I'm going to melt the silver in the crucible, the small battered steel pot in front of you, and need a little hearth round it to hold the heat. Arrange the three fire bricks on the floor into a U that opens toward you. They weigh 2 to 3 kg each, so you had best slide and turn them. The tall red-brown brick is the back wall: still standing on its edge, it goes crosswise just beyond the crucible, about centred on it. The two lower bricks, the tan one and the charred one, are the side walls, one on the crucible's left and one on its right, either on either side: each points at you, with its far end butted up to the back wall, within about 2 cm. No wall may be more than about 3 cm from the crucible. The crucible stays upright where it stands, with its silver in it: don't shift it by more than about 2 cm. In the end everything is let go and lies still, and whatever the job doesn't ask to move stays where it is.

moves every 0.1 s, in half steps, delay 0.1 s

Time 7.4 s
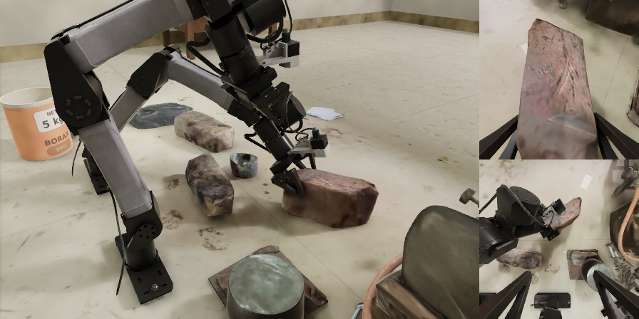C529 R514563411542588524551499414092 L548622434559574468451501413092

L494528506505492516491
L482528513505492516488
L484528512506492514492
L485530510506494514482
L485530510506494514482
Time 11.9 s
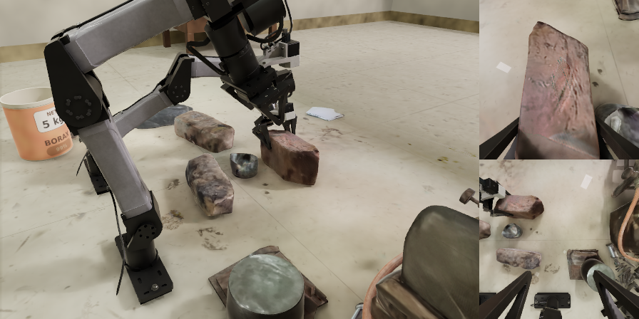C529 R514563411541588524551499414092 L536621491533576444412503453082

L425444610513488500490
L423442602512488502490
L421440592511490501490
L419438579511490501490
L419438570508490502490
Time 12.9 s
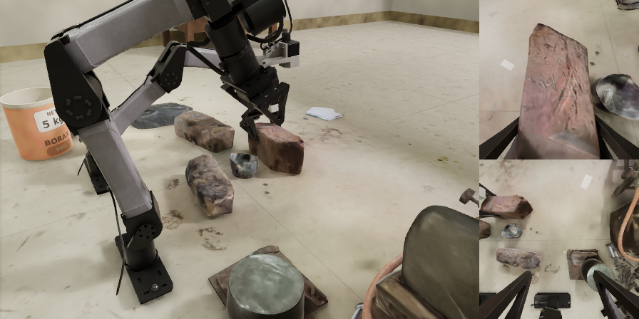C529 R514563411541588524551499414092 L527621504536575445414505449082

L430494542509492521490
L428506541511492526490
L425516542510492528490
L425522542511492531490
L423528542512492533490
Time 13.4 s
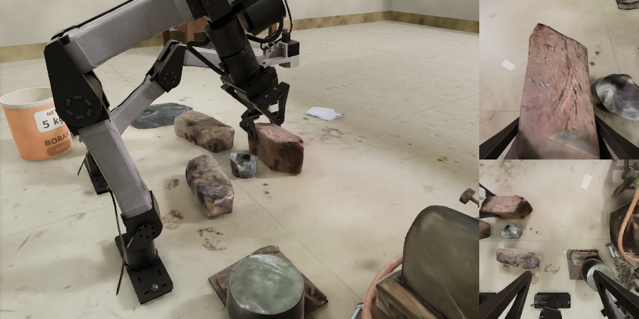C529 R514563411541588524551499414092 L527621504537575445414506449082

L423534542511490535490
L420540543512490536490
L420546543511490538490
L417550544513490539490
L417552544512490541490
L417552544512490541490
L417552544512490541490
L417552544512490541490
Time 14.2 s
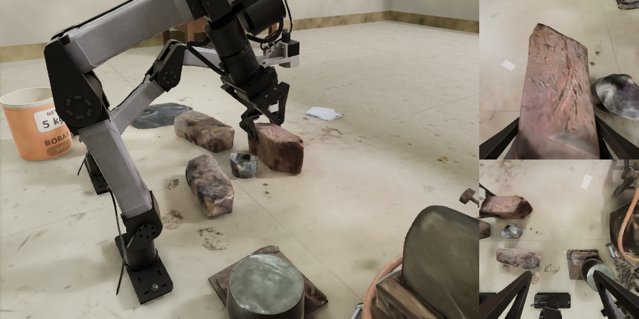C529 R514563411541588524551499414092 L526621504537575445414506449082

L417552544512490541490
L417552544512490541490
L417552544512490541490
L417552544512490541490
L417552544512490541490
L423516516500496538490
L428478486487500536490
L431442459478506533490
L434408433465510531490
L425410432467508528490
L415412429467506523490
L413412430467504519490
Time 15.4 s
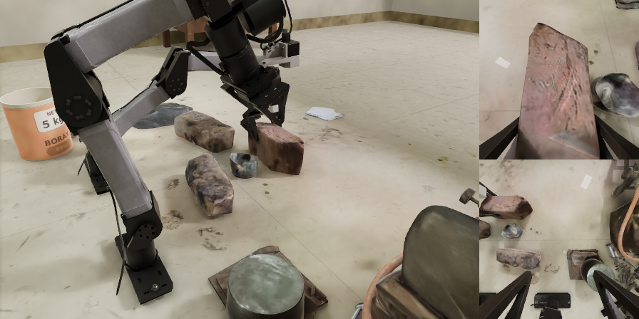C529 R514563411541588524551499414092 L527621505533577445413501450082

L407412427467504519490
L414412429469506520490
L420410430467504519490
L424410430468504517490
L420430434470502522490
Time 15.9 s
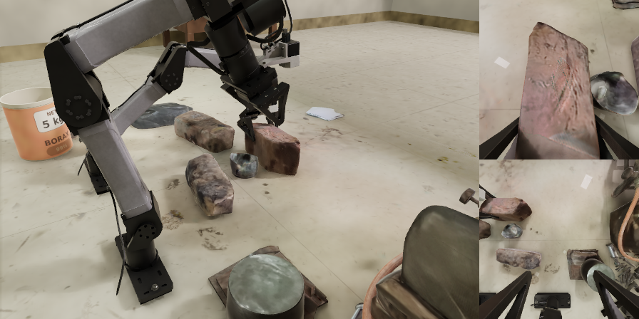C529 R514563411541588524551499414092 L524621504532577445413501450082

L419448439471502528490
L418462442473500533490
L418462442473500533490
L417472444474500536490
L416480446475498539490
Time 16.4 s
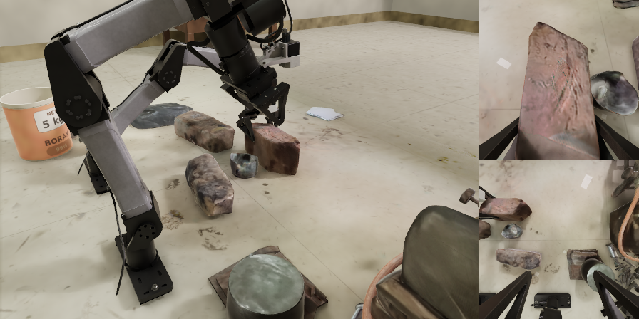C529 R514563411541588524551499414092 L524621504534577445413502450082

L415486447476498541490
L414492449476498544490
L413498451476498544490
L412502453477498547490
L412508453479496548490
L411512454478496549490
L411512454478496549490
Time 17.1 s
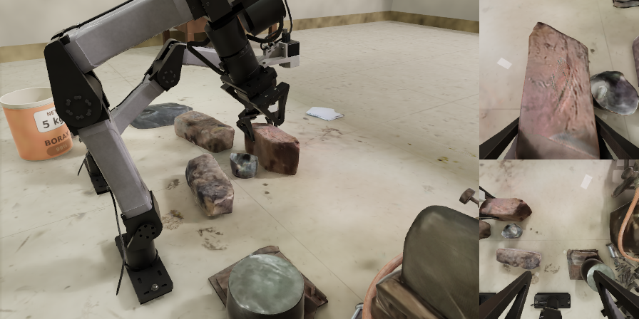C529 R514563411541588524551499414092 L524621504534577445413502450082

L411512454478498549490
L411512454479498548490
L411510454479498548490
L411512454479498548490
L411512454479498548490
L411512454479498548490
L411512454479498548490
R496508503500494500500 L433508464483498536490
R494516503497488501500 L456506476489500524490
R489530508497476501500 L477504488495500513514
R486532513496468498500 L498500499500502500510
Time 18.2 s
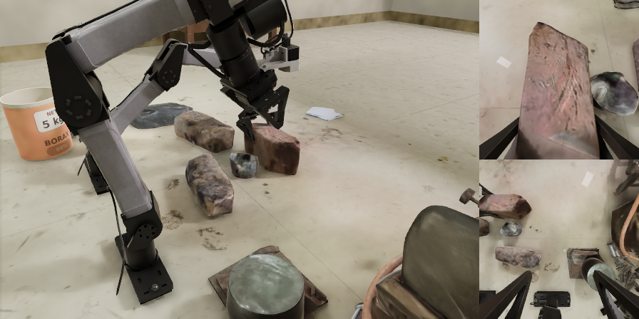C529 R513566411539589523553499415092 L524621504534577445414501449082

R484532517497462496500 L493476510514502508509
R483530518499458493500 L482454520527500517500
R484530521501456494500 L467438528538494523500
R484530521501456494500 L456424540543486516500
R492514519504468493500 L457442534532486513500
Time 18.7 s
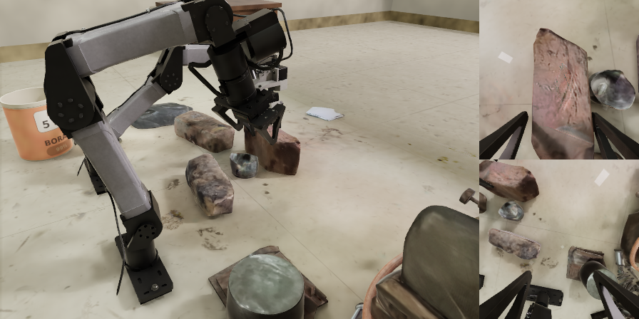C529 R509576412530592526570498428092 L525616505530584455413506451092

R493516517504468493500 L450438541535482510500
R491520518504464493500 L445434543541478508500
R483532518503460495500 L449450532515438522500
R482534520502458496500 L460464519487400532500
R482534520502458496500 L470480513466368538500
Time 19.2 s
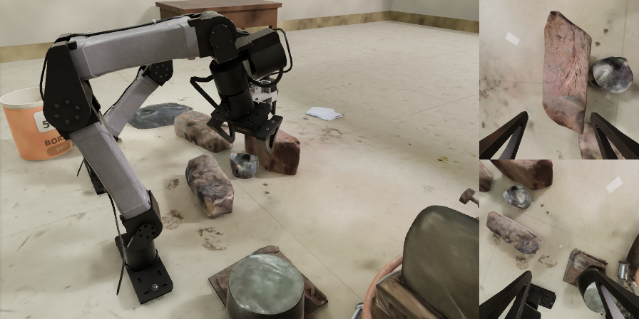C529 R507583414523593529582498443092 L521607512533592476421513440092

R483532523503456495500 L469494506454352543500
R481534524503456495500 L470492502450344543500
R481534524503454495500 L470492500447340544500
R481532524503454495500 L470492500445338543500
R480532525502454496500 L470492500445336543500
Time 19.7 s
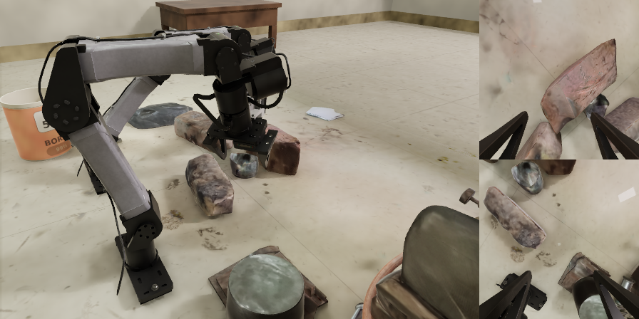C529 R503593416514594531594498466092 L519607514533592479503477403092

R480534525502454496500 L470492500445336543500
R480538525503454499500 L471490498445336543500
R478542524502454501500 L472488501445336543500
R478542524501454503500 L472488501445336543500
R478544524501454503500 L470488500445336543500
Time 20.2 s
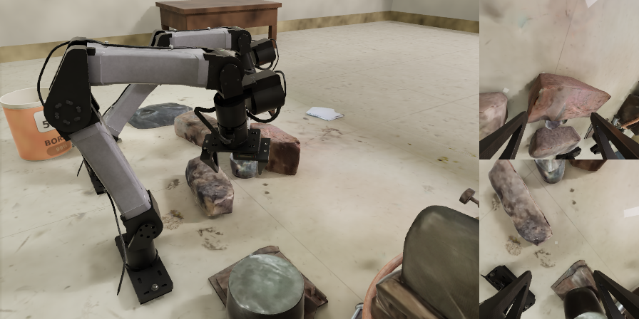C529 R500601418506595530599497490092 L518608513532592479582462458092

R479546523500454504500 L471488498445336543500
R479546523500456504500 L470488500445336543500
R477544522502456505500 L470488500445336543500
R478544520502456505500 L448492513462376536500
R476544519500456504500 L427498522478418532500
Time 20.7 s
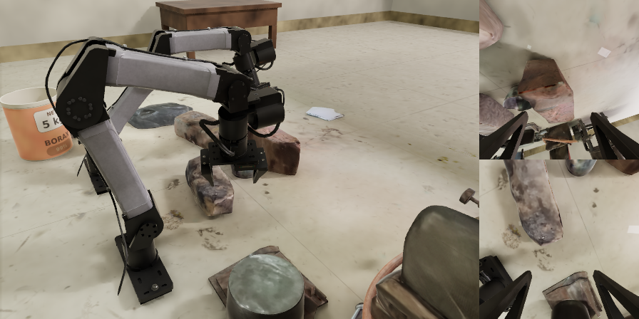C529 R497609420498596528599498512092 L517608512532592479588479543092

R479540518500460504500 L405500533492450528500
R478534515502464505500 L397492549499466522500
R483528511500470504500 L395486555505474521500
R484522509499476506500 L410486545507480517500
R483516507501482507500 L430502524506486519500
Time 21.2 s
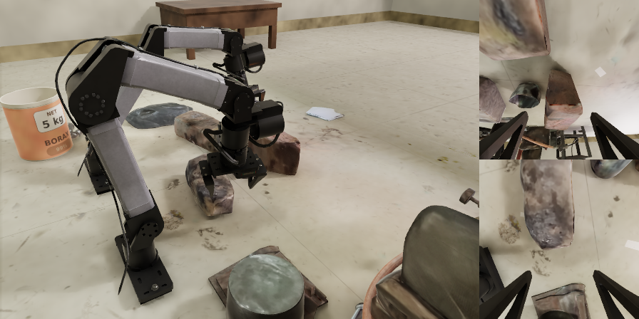C529 R495615422492596526595499532092 L506611517526594480575493566092

R485510503501488507500 L444516506505488521500
R486508501502492505500 L454522500505488521500
R484506500501494507500 L455522499503488520500
R484506500501496507500 L457520500504488518500
R484506500501496507500 L457518500504490518500
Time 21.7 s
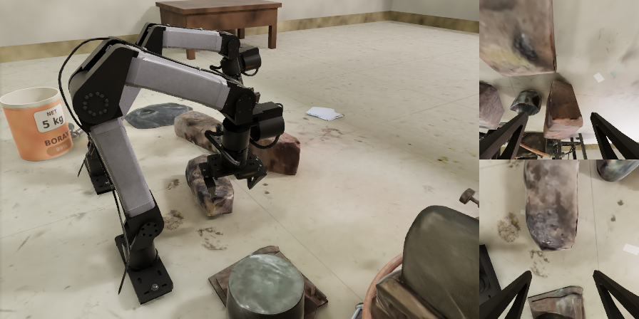C529 R495616423491596525593499537092 L503615519523596482572495569092

R486506501501496507500 L458516498504490518500
R487504502501498507500 L461514497504490518500
R489500503 L460516494501490519500
R490498501 L460514494501492519500
R491498500 L459512492501492519500
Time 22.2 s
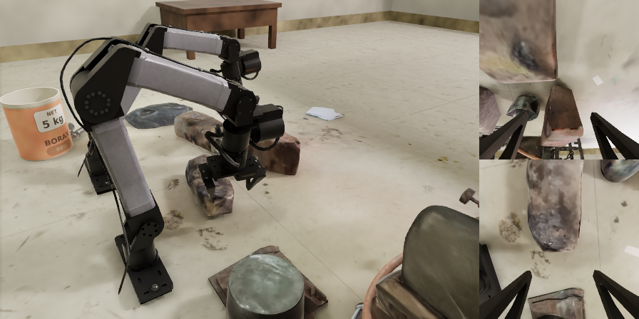C529 R495617423490596525593500538092 L503618520522596484570496571092

R492498498 L459510492501494519500
R493498496 L459510492499494518500
R495500497 L459508492499494518500
R496500498 L459508492499494518500
L464506492499496515500
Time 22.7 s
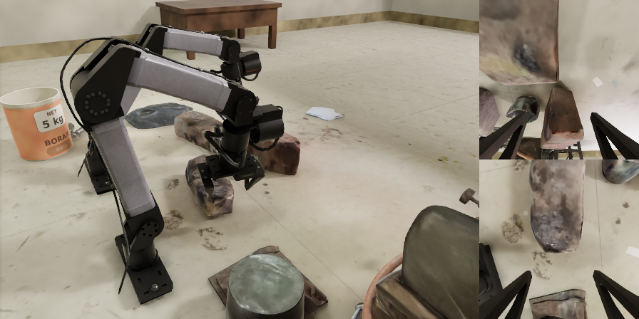C529 R494617423488596526593501538092 L501619520520597485569497572092

L469498490499498511500
L477492492498498508500
L485488494
L493484496
L498486499
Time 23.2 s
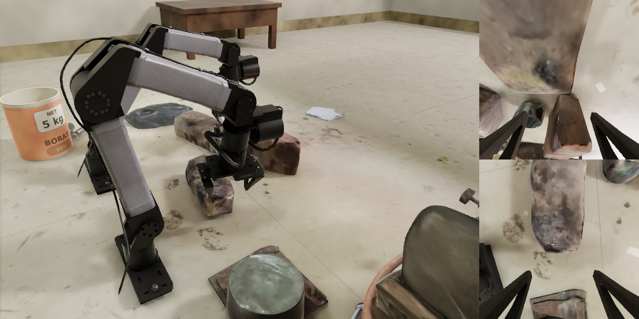C529 R493617423488596526593502538092 L497620519514598485568502573092

L502490501
L503498499
hold
L504502500
L504502500
L504502500
L504502502
L504502502
L504502500
L504502500
L504500500
L504502502
L504500502
L504500502
R500524500491500495500 L500524504507496508500
R500548500484500491500 L498546508512492516500
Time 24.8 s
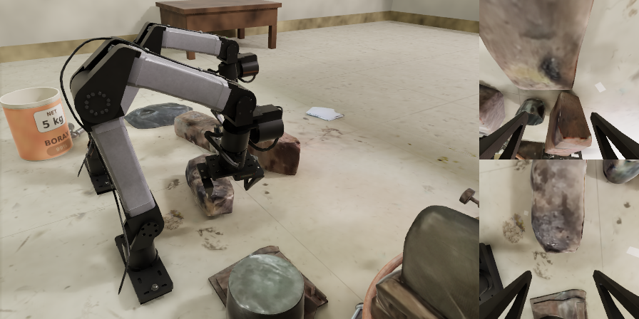C529 R493617423487596525592502539092 L497619518514598485568501573092

R502562505479502489500 L494560511518488521500
R513562509477504483500 L490570515520486527500
R523548521477506479500 L478568520520486527500
R524540527480508478500 L466558520521488525500
R527524539485510476500 L456538522519490519500
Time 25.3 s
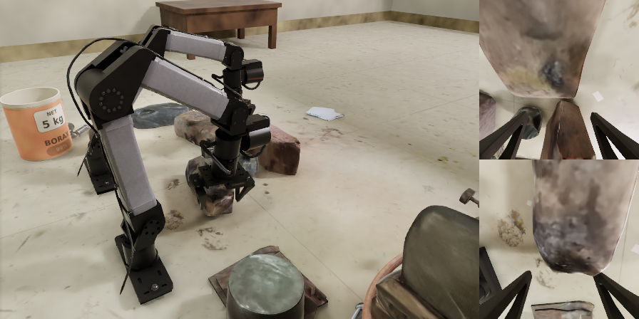C529 R488627425487598512590507542092 L496624519506600494564501577092

R529514547490512476500 L452522517519494515500
R524506552493512478500 L449510523518498509500
R517502557496510482500 L451496528516504504500
R511496560500510484500 L456488535513508500500
R507492563503510486500 L461490538512512499500
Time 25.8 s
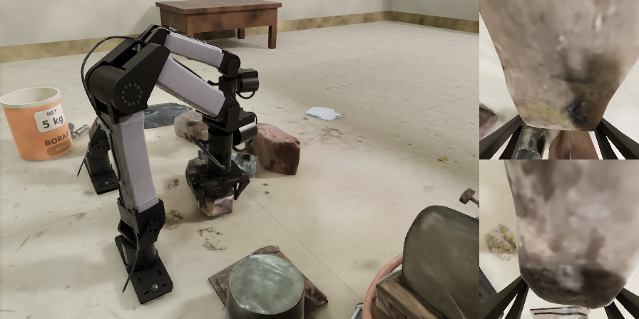C529 R486631434494600502591505542092 L487628519496600501563501577092

R503490563504510488500 L460498544509512500500
R498490563506510489500 L460502544507510499500
R506492548506508492500 L468500539507508499500
R511492535506508492500 L473498533507506499500
R514492528507506495493 L478496529507504499495
